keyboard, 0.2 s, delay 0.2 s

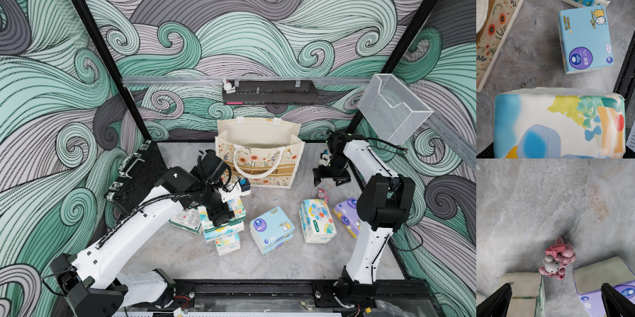R 391 701 448, 1 100 -8, 100 -1 -1, 94. L -31 572 272, 42 89 15, 34 -1 -94, 81. Camera 802, 0 76 65, 100 0 0

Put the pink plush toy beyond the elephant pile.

R> r1 L> f1 x40
